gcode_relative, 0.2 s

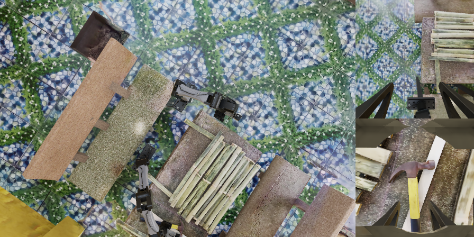R 409 -543 65, 41 10 -91, 30 -95 3, 61. L 273 304 301, 47 -1 -88, -1 -100 1, 92. Camera 73 126 2012, -2 -1 -100, 83 55 -2

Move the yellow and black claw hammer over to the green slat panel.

T1 G91 G1 X0.3 Y-0.1 Z0.4 A0.0 B0.0 C0.0 S59.3
